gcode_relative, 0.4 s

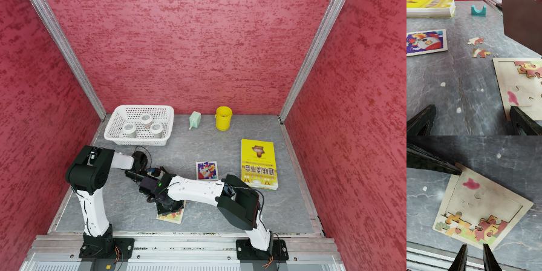R 137 64 51, 2 6 -100, 28 -96 -5, 18. L 259 104 15, -19 -90 -40, -98 21 0, 93. Camera -118 -66 866, 63 0 -78, 1 -100 1

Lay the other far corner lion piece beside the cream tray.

T1 G91 G1 X7.1 Y17.6 Z-0.7 A0.1 B-0.1 C-10.9 S17.1
T2 G91 G1 X0.0 Y0.0 Z0.6 A0.0 B0.0 C0.0 S93.1
